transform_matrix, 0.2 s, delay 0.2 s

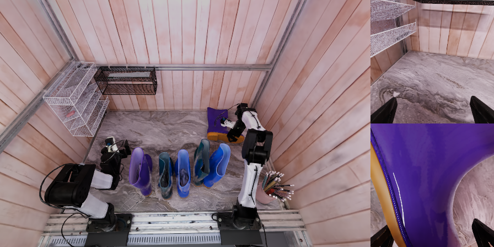R 468 -374 67, 13 4 -99, 79 -61 8, 94. L 369 329 133, 97 17 -15, 18 -98 4, 94. Camera -125 -46 900, 64 -1 -77, -1 -100 0
right matrix: 0.602 0.788 0.129 0.468 0.792 -0.610 0.035 -0.374 0.107 0.081 -0.991 0.067; gripper: 0.094
left matrix: 0.142 0.181 0.973 0.369 0.064 -0.983 0.174 0.329 0.988 0.037 -0.151 0.133; gripper: 0.094

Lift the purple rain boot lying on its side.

right matrix: 0.601 0.786 0.141 0.474 0.791 -0.611 0.037 -0.370 0.115 0.089 -0.989 0.043
